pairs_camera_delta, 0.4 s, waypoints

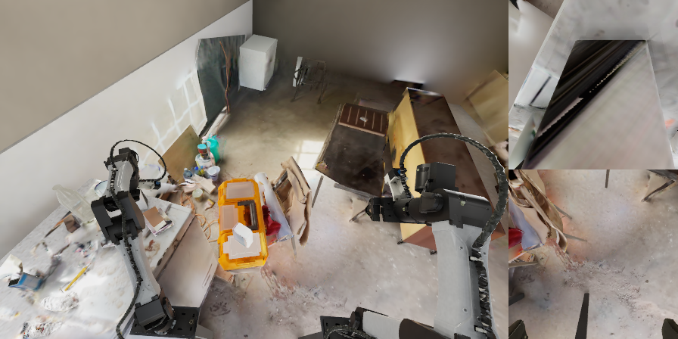R 392 125 623, 2 22 98, 100 4 -3, 93. L -547 114 921, -40 60 70, 31 80 -51, 75. Camera 865, 1 -66 -75

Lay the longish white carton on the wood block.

R: position x=+0 y=+0 z=+0 | L: position x=+4 y=+12 z=+11 rotation rx=-1.4 ry=+1.5 rz=-0.9 grip=-5
